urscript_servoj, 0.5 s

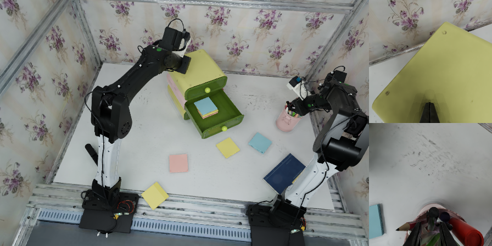R joints -21 111 89 -49 -28 -57, 435 -389 132, 45 33 -83, 64 -77 4, 21. L joints -22 118 115 -40 -1 0, 526 88 240, 68 -27 -68, -37 -93 -1, 0. Camera -196 28 875, 56 3 -83, 9 -100 2
servoj([-0.3742, 1.9371, 1.5546, -0.8490, -0.4904, -0.9870]) # right
rq_move(200) # right
servoj([-0.3896, 2.0659, 2.0058, -0.6895, -0.0212, 0.0013]) # left
rq_move(255) # left

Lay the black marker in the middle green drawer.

servoj([-0.3357, 1.9742, 1.6115, -0.8457, -0.4743, -0.9381]) # right
rq_move(199) # right
servoj([-0.3859, 2.0763, 2.0005, -0.7218, -0.0080, 0.0049]) # left
rq_move(253) # left
